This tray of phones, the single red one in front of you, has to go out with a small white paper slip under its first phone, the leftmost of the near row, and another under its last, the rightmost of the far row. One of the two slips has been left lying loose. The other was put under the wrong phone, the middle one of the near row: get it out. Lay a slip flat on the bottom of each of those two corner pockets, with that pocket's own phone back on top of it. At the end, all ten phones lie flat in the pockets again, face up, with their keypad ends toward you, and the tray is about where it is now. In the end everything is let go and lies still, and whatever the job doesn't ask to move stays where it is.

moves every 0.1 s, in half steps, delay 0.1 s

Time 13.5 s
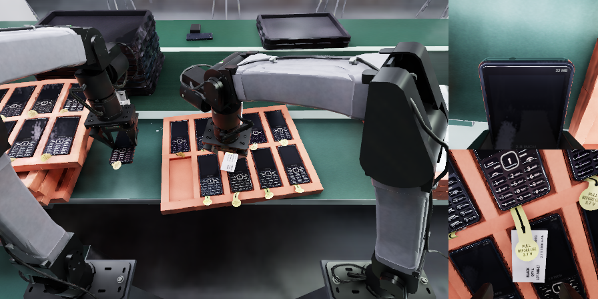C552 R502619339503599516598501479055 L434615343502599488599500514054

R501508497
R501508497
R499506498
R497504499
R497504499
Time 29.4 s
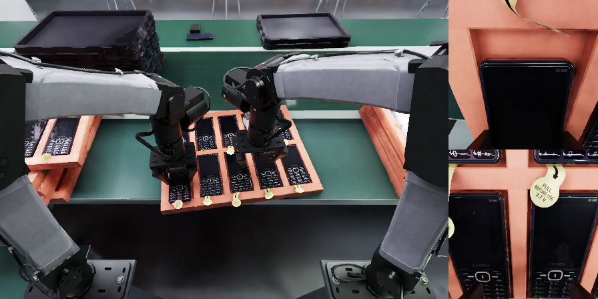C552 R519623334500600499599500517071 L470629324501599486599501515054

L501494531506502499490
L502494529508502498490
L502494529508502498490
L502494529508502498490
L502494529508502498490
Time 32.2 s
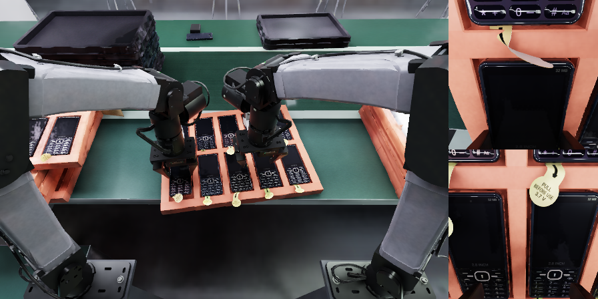C552 R519623334501600499599500517071 L470628328502600490599499514054

L500522504517498502490
L501520506514498501490
L503516505512498501490
L506514506509498500490
L504512507506498499490
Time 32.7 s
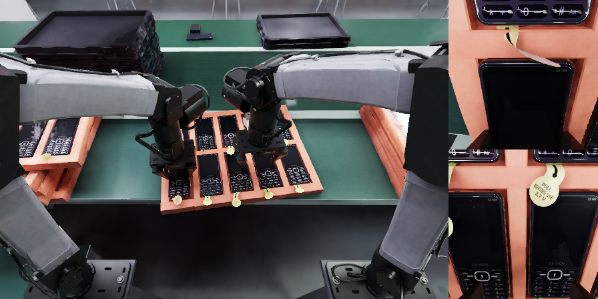C552 R519623334501600499599500517071 L469630328500600495599501514054

L504512507506498499490
L503510505
L502508504
L502506504
L502506504
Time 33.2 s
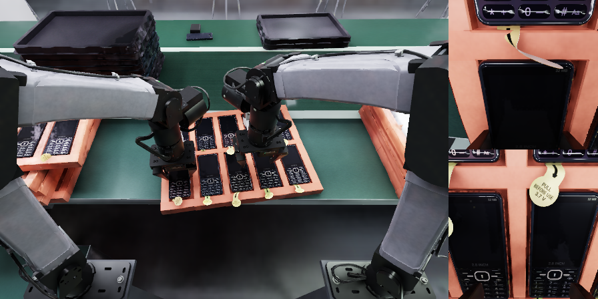C552 R519623334501600499599500517071 L469630328500600497599500514054

L502506504
L502504504
L502504504
L502504504502500499514
L502504504502500499513
L501504502500500500509
hold
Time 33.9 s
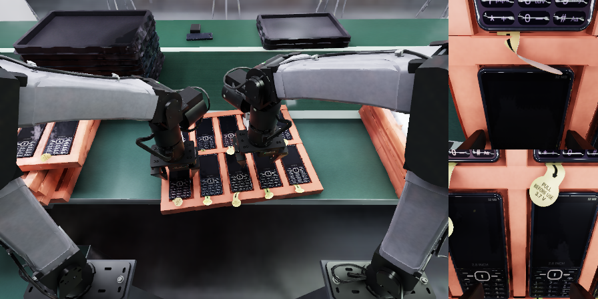C552 R519623334501600499599500517071 L469631329500600498599500515066

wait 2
L502484492
L503466489500500500500
L501436488
L500404491
L491408491505522497500
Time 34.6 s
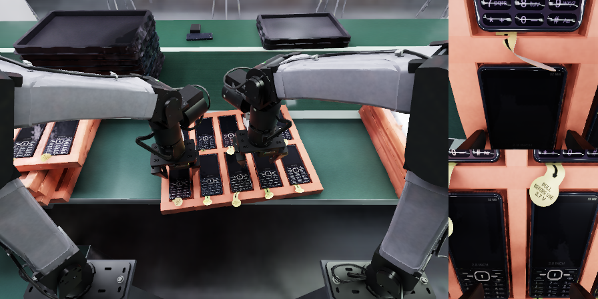C552 R519623334501600499599500517071 L471626330502600501599498515066

L478428484505542497500
L469458476504564500500
L471478475504578500500
R487492500 L469490476504586500506
R473484501 L475490484507590496506
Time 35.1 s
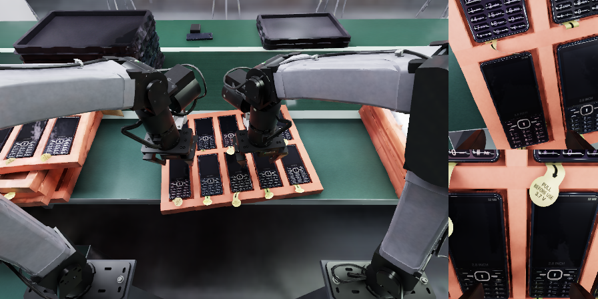C552 R519622334501600499599499517071 L469618329506600507598495483069

R445480502 L484486488510592493505
R425484499 L491484491512594489500
R436518491495500496500 L494484489510594485500
R465548485492502493500 L496486488509596484500
R492552489491504491500 L498486488511596483500
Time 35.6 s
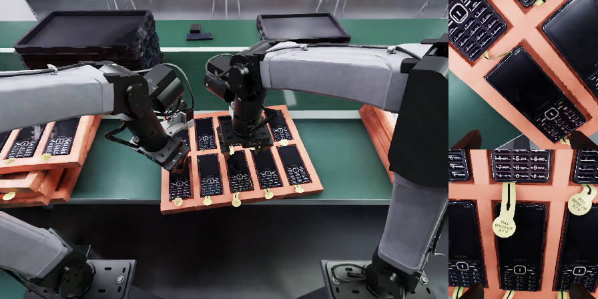C552 R509617335497600502598502519071 L464617330513599510577496436073

R496542493494504492500 L500486487511598483500
R496536493494502494500 L501484486511598483506
R496536493494502494500 L501484486510596481506
R497536495494502494500 L504486482509584482500
R497536495494502494500 L505486479507570483500
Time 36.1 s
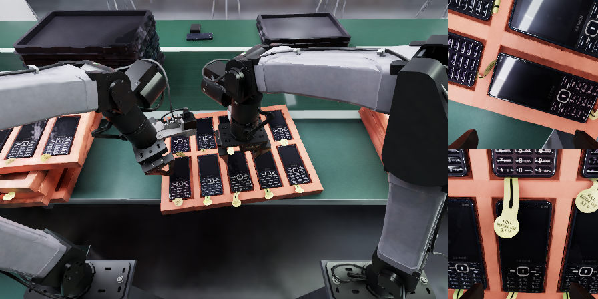C552 R509619335498600501598502518071 L462617331523597508535499406079

R498530496495502496500 L509486479503550485500
R496518497 L511486478500532487500
R494506501 L511488478498520488500
R492502502 L509488479496512488500
R494502501 L509488479494510489500
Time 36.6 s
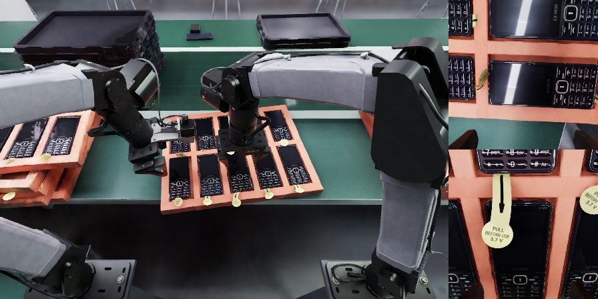C552 R509622334501600499599500516071 L462617331526596506517502402079

R496502500 L508488480494508489500
L506488481495506491500
L503492485495502496500
L502498487
L499504489494500501500
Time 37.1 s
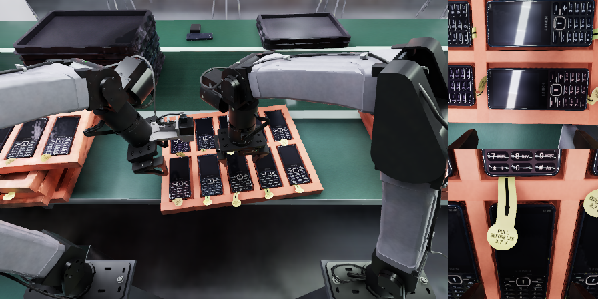C552 R508622334500600499599500516071 L463614330531595506514502401079

L498504492
L497504495
L498504496
hold
hold
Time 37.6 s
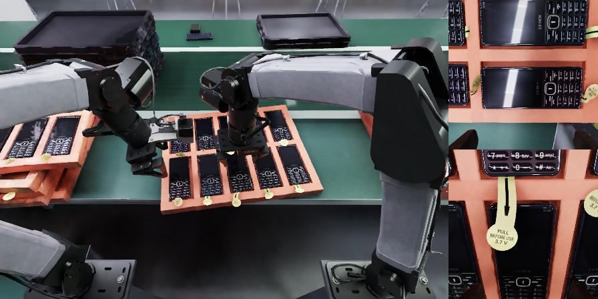C552 R508622334500600499599500516071 L463615329531595504514500401079

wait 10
R499510498
R498522496
R494530497
R491532500
R490520503
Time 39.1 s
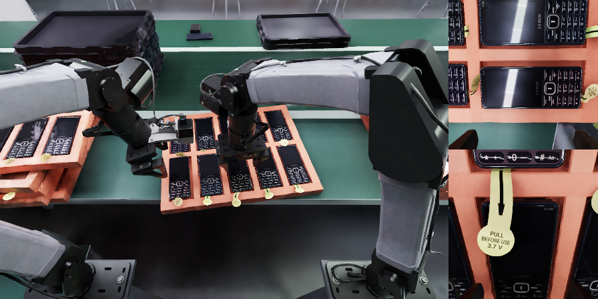C552 R509627333502600497599499517071 L463615329531595504514499401079

R492510506
R493502508
R494500506
R496500505
R497500504
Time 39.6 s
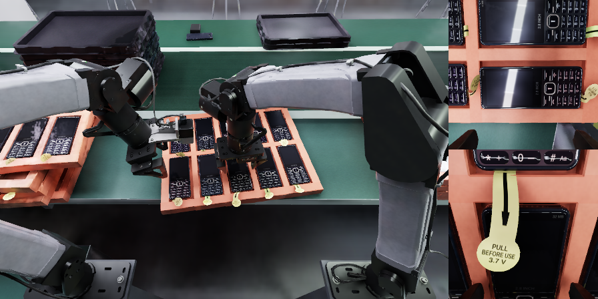C552 R508628333501600498598499517071 L463615329531595504514499401079

R497508504
R499516503
R498522501
R499524503
R497516504
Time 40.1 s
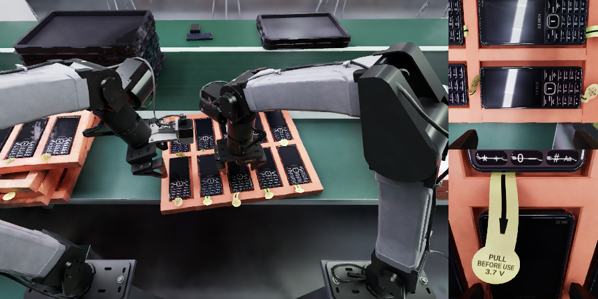C552 R508630333500600499599500517071 L463615329531595504514499401079

R499512503
R499510503
R500510500
R500510500
R500510500
R500510500
R500510500
R500510500499500498474
R500510500499500498474
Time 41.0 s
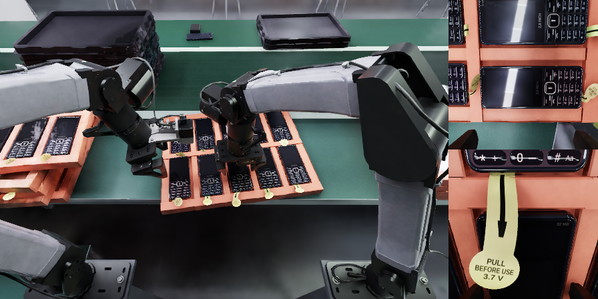C552 R508631333500600499599500517059 L463615329531595504514499401079

R501508502499500498487
R503508501499500498491
R502508499499500498491
R503508501499500498491
R502496499496500497490
R502484499492500498490
R502472495489498497490
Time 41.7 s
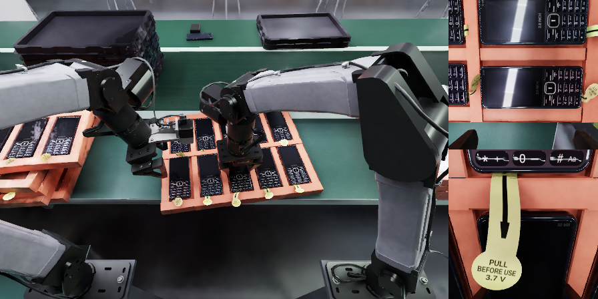C552 R508631333500600498599500517054 L463615329531595504514499401079

R502460492486498496490
R507444467483498498490
R511430444481498499490
R544414450483500498490
R568392462491500500490
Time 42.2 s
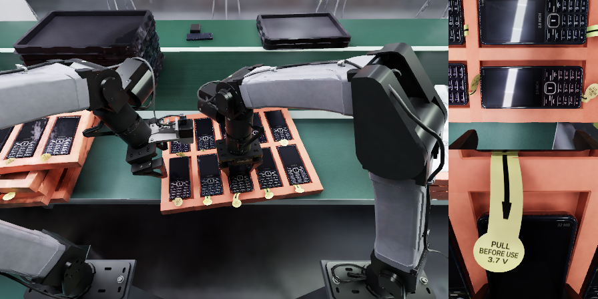C552 R509629329504599489598498517054 L463615329531595504514499401079

R609396479 L520500503
R646414486 L540502506
R672442488 L583502511
R671458489497492499490 L619494520
R647464487500488500490 L655486536509496495500
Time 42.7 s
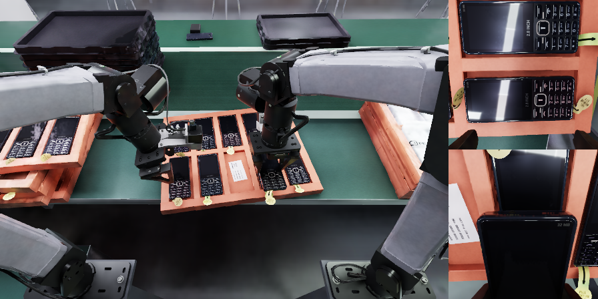C552 R533620327502599487599500511054 L472618326527596498512494401079

R632462489501486502490 L671482545511492492500
R601464489503484501490 L663496543511490492500
R578466490504484498490 L650508540510490493500
R547468486503484496490 L611516534508490494500
R531468486503488496490 L580516532508490494500
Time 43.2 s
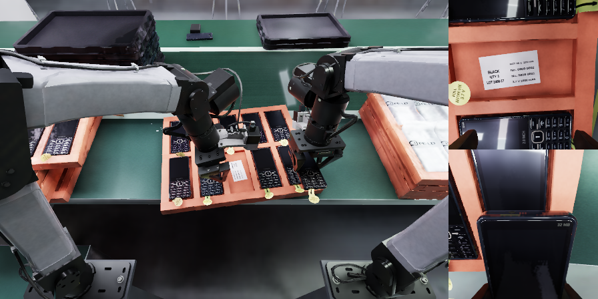C552 R550619328500599486599502513054 L501623330527596499511496401079

R522468486503490496490 L548502527510492493500
R522468486503494496490 L532488526510494493500
R522468486503494496490 L528480523510496490500
R522468486503496496490 L526478520509498491500
R520470487 L525480518510500493500
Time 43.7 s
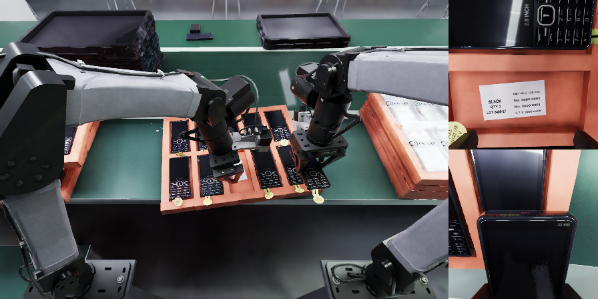C552 R552617327501599488599501517054 L504625331527596500515496401079

R514480488 L523480517510502493500
R508490494 L522484516508502494500
R502496499 L513490511504500495500
R497498504 L506496506
R497498506
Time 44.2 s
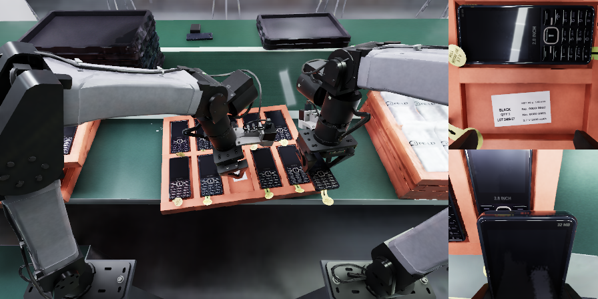C552 R554615325503599487598500518054 L507623333530595504515499401079

R497498506
R497498506
R497498506
R497498506
R497498506
R498498505
R497500504
hold
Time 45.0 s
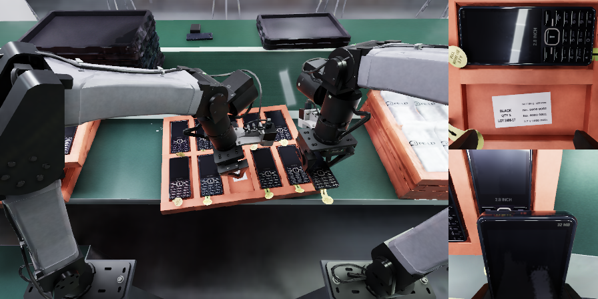C552 R553615326502599487598500518054 L507623333530595504515499401079

hold
L501514502500496500500
L504530503500490500500
L504542503500486500500
L499552498499484503500
L494544494497488504500
L494532494497492504500
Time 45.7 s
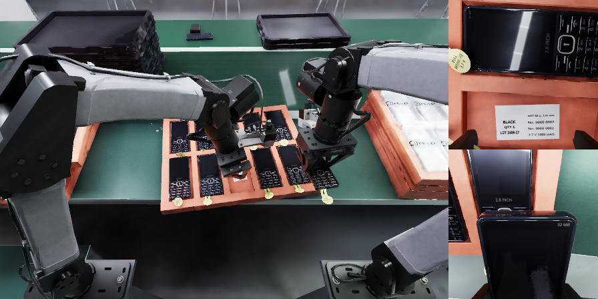C552 R553615326502599487598500518054 L508628335530595506522500402079

L494518494
L494516492
L490516490
L490516490
L489522488
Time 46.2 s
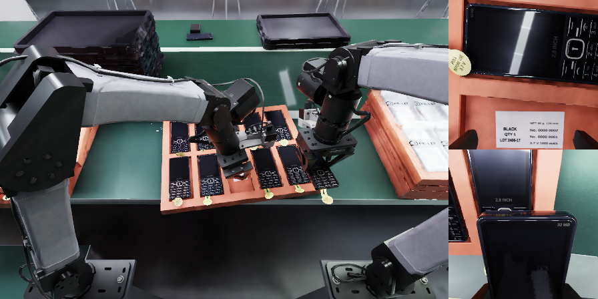C552 R553615326502599487598500518054 L509628335531595507524500403079

L489526488
L490528490
L494526492
L494522492
L494516492
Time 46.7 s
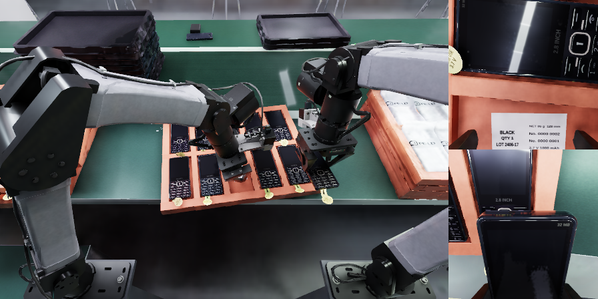C552 R553615326502599487598500518054 L508631335530595507524499403079

L494512492
L494512492
L493512490
L493512490
L494510492
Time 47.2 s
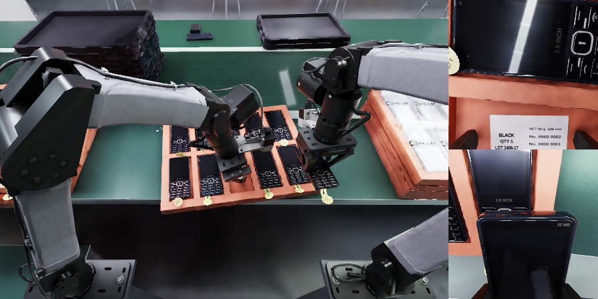C552 R553615326502599487598500517054 L508632334530595507524499403079

L498504496
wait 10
L499504498
L499508498
L499508498
L499508498
L499508498
L499508498
L499508498
L499508498
L499508498
L499508498
L499508498500502500480
L499508498499502498480
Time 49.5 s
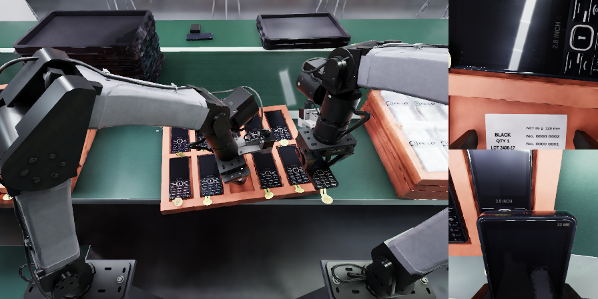C552 R553615326502599488598500517054 L508633334529595507524500403070

L498506496497502499489
L496506497
L496506497
L496508497
L498490496498502501506
L496476497
L496450497
L498426496
L474400493502502487500
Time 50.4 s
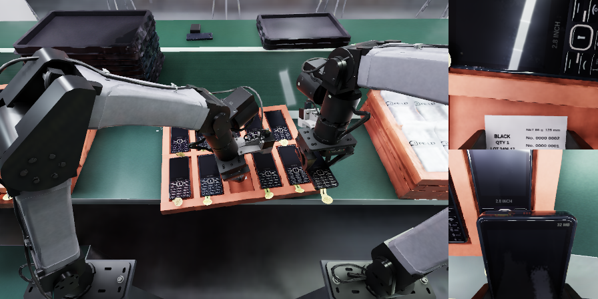C552 R553615326502599488598500517054 L507632333527596505524498403064

L450380490507504476500
R484500500 L403392475510510459500
R466500500 L373412470513514443500
R430500501 L373440470515516438500
R400500499 L399448477520522435500
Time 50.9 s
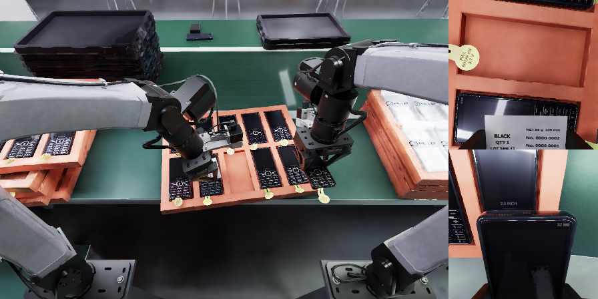C552 R549615327503599488598499518054 L483623327542591506526495404064

R372500498 L449444489524526442500
R358500494498506501490 L475444495523526449500
R356502493498510501490 L504444500521524462500
R360502488496510500490 L515450499517520473500
R393520487495512498490 L519454501517514480500
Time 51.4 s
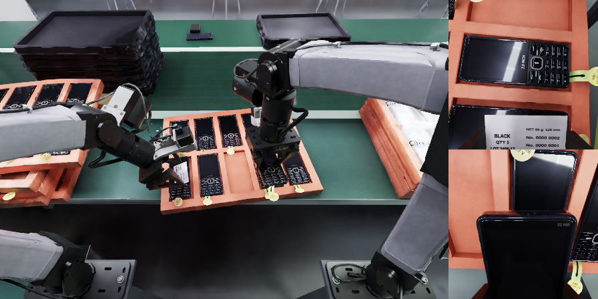C552 R519615329502600491598500522054 L473621324560580506519494402064

R425538483494510497490 L516456505516510483500
R469550480493510495490 L514458504514508484500
R485550490495508498490 L512458505512508484500
R494532497498506501490 L510464506511506487500
R500524491 L506478506507504492500
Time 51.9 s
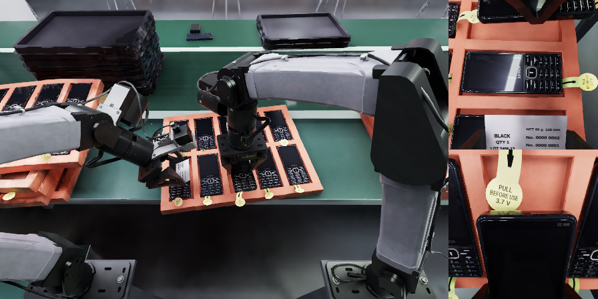C552 R508621328502600490598500518054 L474617324564576508515497401064

R505520488495502498490 L505488504
R509520486494500497490 L503494505
R509520484493500495490 L501494506
R509520484493500495490 L501496506
R509516486494500497490 L501496506
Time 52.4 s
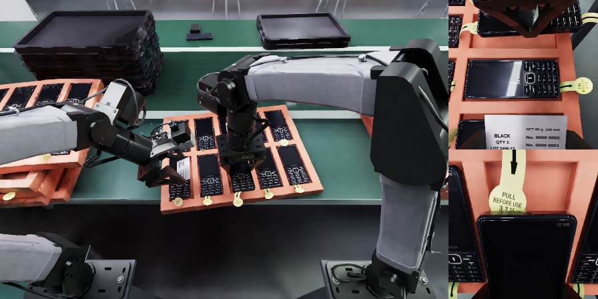C552 R509623327502599490599500517054 L474616324566575508514498401064

R504508491 L500496504
R500502496 L500496504
L500496504
L499498503
hold
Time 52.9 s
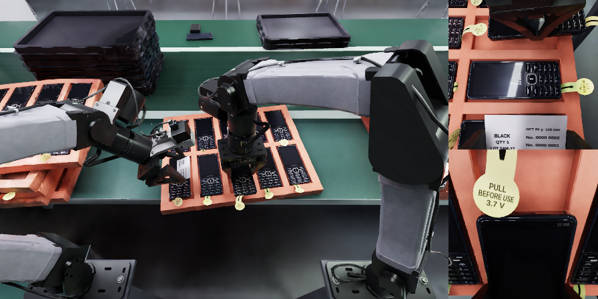C552 R509624326502599488599500517054 L475616325566574508514499401064

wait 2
R499508507
R500514516
R498522526
R499524532501502502490
R495514534
R495502537
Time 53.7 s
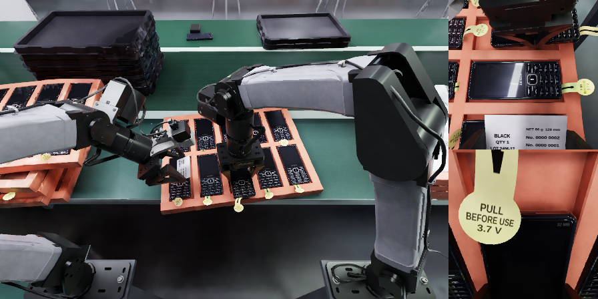C552 R509629327504599486599498516054 L475616325566574508514499401064

R495494537505498504490
R493496538506498503490
R495494537505498502490
R496496536
R499494532
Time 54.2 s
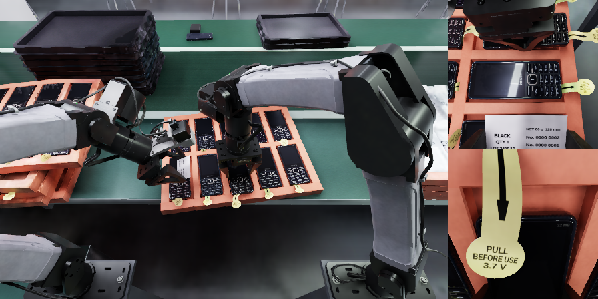C552 R507630330503599486599499516054 L475616325566574508514499401064

R502494526
R502496526
R501496524
R501496524
R501496524
R502494521
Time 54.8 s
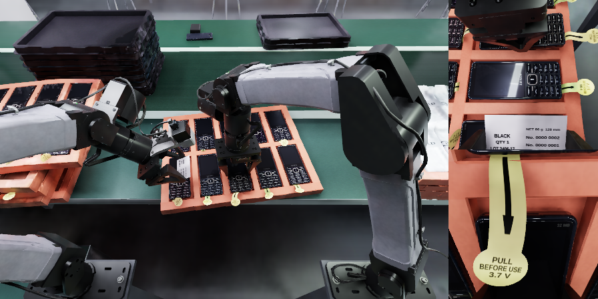C552 R507630332503599486599500516054 L475616325566574508514499401064

R503496514
R501496506
hold
hold
hold
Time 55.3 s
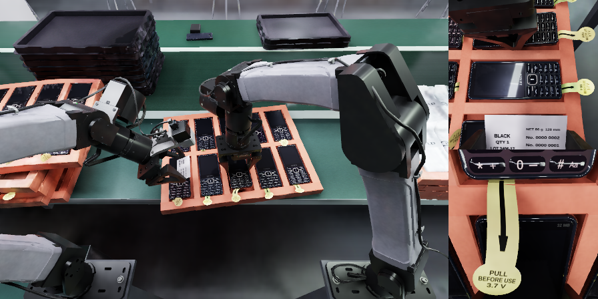C552 R508630334502599487599500516054 L474616325566574509514499401064

hold
hold
hold
hold
R501496502
R501496502
R502498504
R502498504
R501496502
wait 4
R499500503504500503490
R499504503508500502490
R499508503511500503490
R499512503514500504490
R499512503514502506490
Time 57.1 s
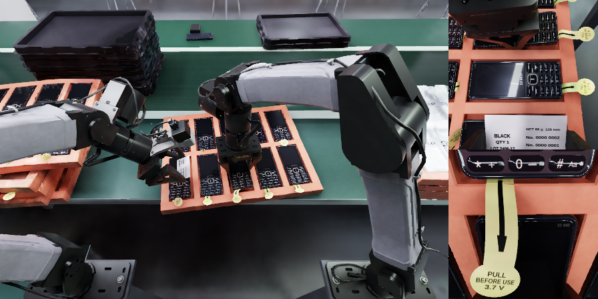C552 R508630334504599490598498517054 L474616325566574509514499401064

R496514505514502506490
R496512505512502505490
R497510504509504504490
R497510504507504505490
R497510504506504506490
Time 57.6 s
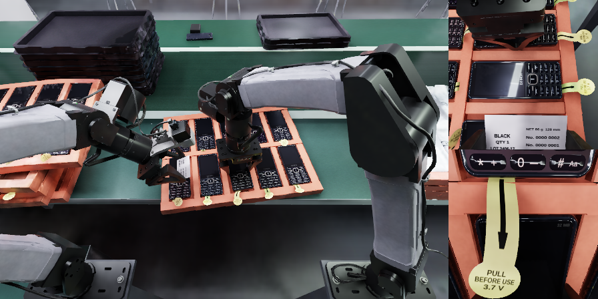C552 R508631334504600494598497518054 L474616325566574509514499401064

R496508502506504506490
R496508502504504507490
R496508502503504505490
R496508502
R496508502
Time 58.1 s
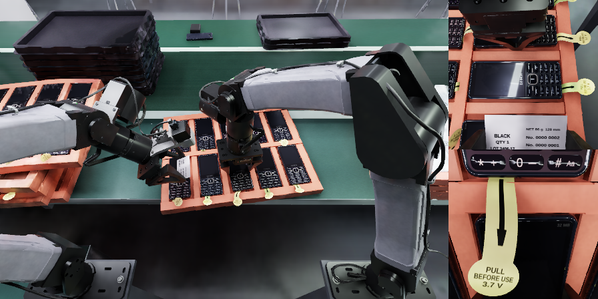C552 R508631334502600496598499517054 L474616325566574509514499401064

R496508502
R496508502
R496508502498502501514
R496508502498502501513
R496508502498500501509
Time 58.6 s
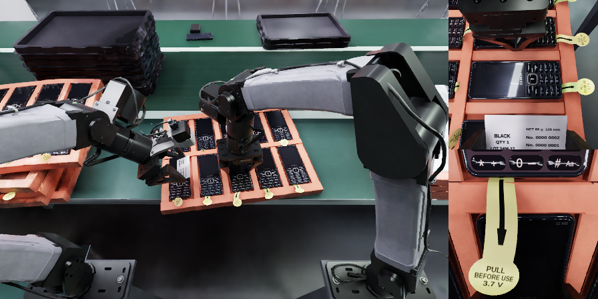C552 R509631334504600497599497517066 L474616325566575508514499401064

R488508499
R488508499498500505500
R488508499
R486490496
R486472491501498506500
R490440494
R495410498
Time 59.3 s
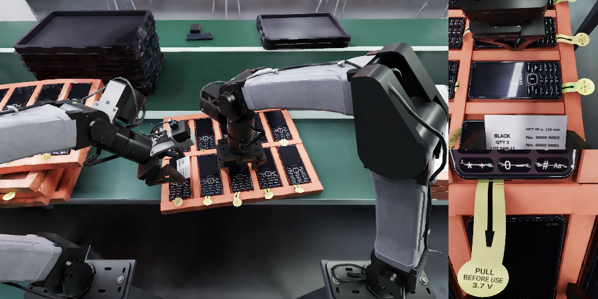C552 R509631334504600497599497517066 L474616325566575508514499401064

R526402541505500504500
R560406579507500505500
R607434595501498497500
R634456603498496492500
R630468601495490491500
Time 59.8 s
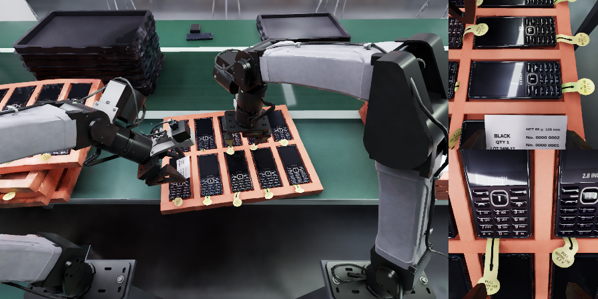C552 R517619355494600508599505511066 L474616325566575508514499401064

R621482596494486489500
R606506580491484487505
R596522562486484487505
R567536523484484486500
R542542498483484489500
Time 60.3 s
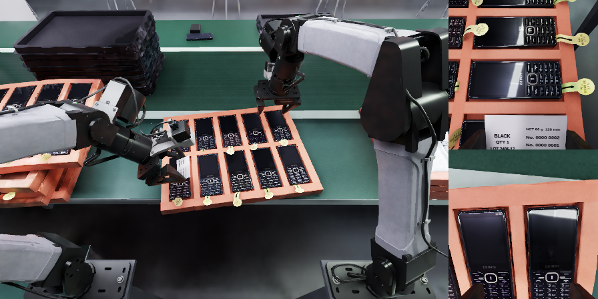C552 R536619379495599514599503512070 L474616325566575508514499401064

R522530477484486491500
R515520472485490492500
R512516471485492492500
R511516469485494492500
R511516469485494492500
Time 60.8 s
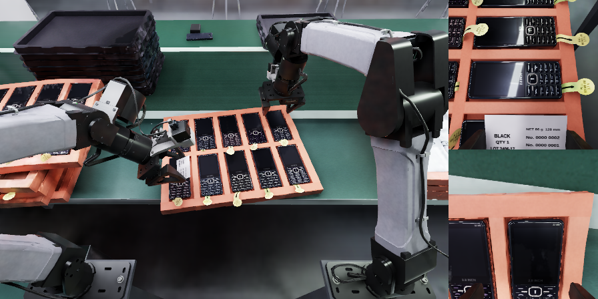C552 R537621379496599513599502515070 L474616325566575508514499401064

R509518470485494492500
R512516471485494492500
R511514474487496493500
R510506476490498494500
R507502483494500497500
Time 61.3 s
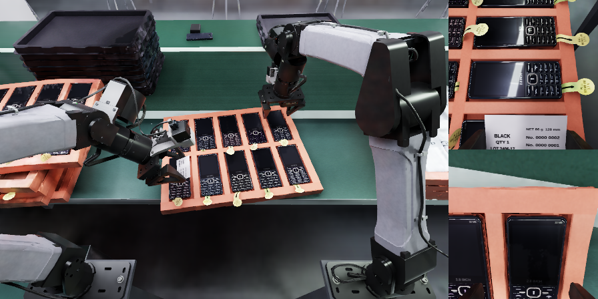C552 R538623378497600509598501517070 L474616325566575508514499401064

R506498490
R504498495
R501496497
hold
hold
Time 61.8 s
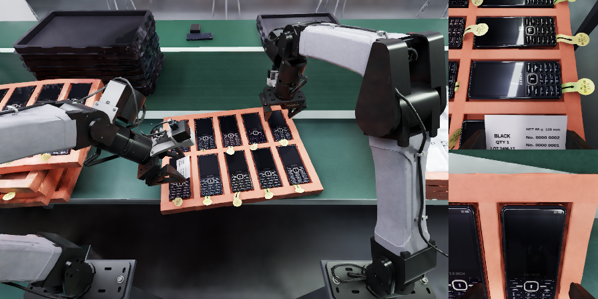C552 R539623376499600507598500517070 L474616325566575508514499401064

R501496502
R499494503
R499494503
R497494504
R499494503
R499494503
R499494503
R499494503
R499494503
R499494503
R502504504
R505514502
R506522503
R505520509
